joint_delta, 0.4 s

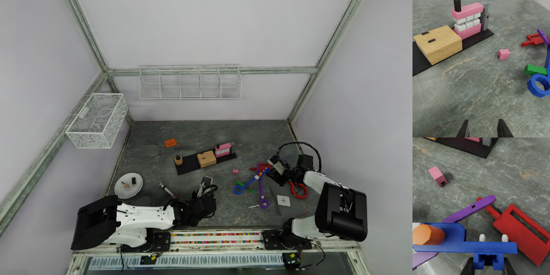R joints -19 82 36 -21 -41 -55, 300 -295 69, 50 51 -70, 71 -70 -1, 26. L joints -75 73 29 4 -40 -35, 185 28 120, 77 -39 -50, -39 -91 11, 28. Camera -114 58 871, 64 -2 -77, -2 -100 1

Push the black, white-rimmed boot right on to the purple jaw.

R500500500500500500488 L597383468352596489499
